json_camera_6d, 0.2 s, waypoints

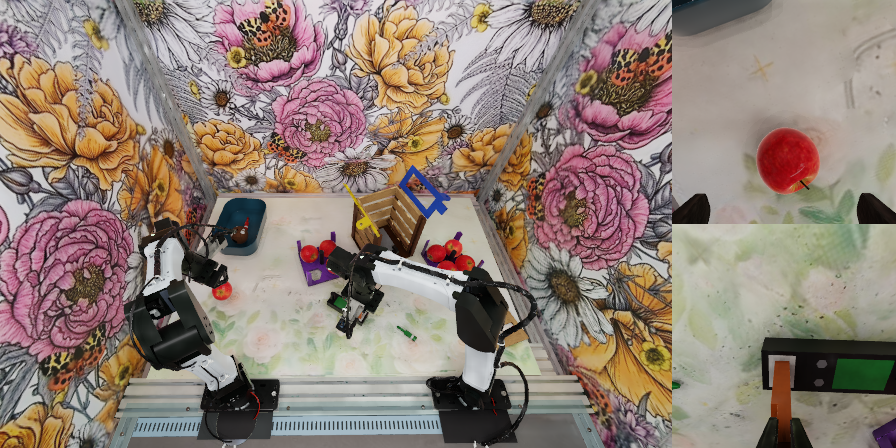R 73 243 831, 1 64 77, -84 -41 35, 8. L -371 153 858, 15 42 90, 91 29 -29, 86. Camera 879, 1 -64 -77
{"right": {"position": [0.073, 0.243, 0.831], "rotation": [-0.538, 0.650, -0.536, -0.843, -0.406, 0.353], "gripper": 0.008}, "left": {"position": [-0.371, 0.153, 0.858], "rotation": [0.383, -0.859, 0.339, 0.912, 0.293, -0.287], "gripper": 0.086}}

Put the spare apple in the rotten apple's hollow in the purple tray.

{"right": {"position": [0.079, 0.257, 0.841], "rotation": [-0.541, 0.644, -0.541, -0.840, -0.383, 0.384], "gripper": 0.001}, "left": {"position": [-0.370, 0.170, 0.850], "rotation": [0.403, -0.830, 0.386, 0.909, 0.313, -0.274], "gripper": 0.087}}
